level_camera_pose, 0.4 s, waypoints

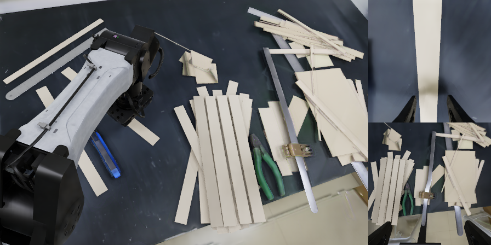R 369 295 215, -10 89 45, 98 0 22, 95. L -73 578 299, -7 99 7, 61 -1 79, 42. Camera 599, 10 89 44, 99 -11 0
R592574304490589545598500522095 L482645325493599507561499579042

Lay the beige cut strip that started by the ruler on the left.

L481647324492600504561502579043
